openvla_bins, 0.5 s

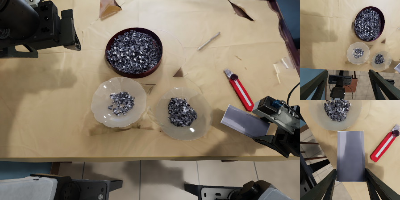R 307 80 472, -38 11 92, 52 -79 32, 66. L -197 -107 359, 6 17 98, 99 -16 -3, 92. Camera 549, -2 -40 -92

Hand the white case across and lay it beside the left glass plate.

79 107 130 134 134 133 167 153 125 148 102 130 100 255
